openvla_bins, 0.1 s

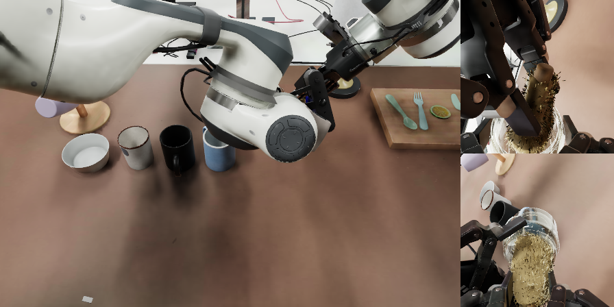R 147 -116 744, -67 54 51, 59 -2 80, 42. L 108 -123 780, 8 -30 95, 32 91 26, 83. Camera 676, -1 -65 -76

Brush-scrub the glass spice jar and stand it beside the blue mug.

127 128 130 128 128 128 4 128 128 128 128 128 128 125
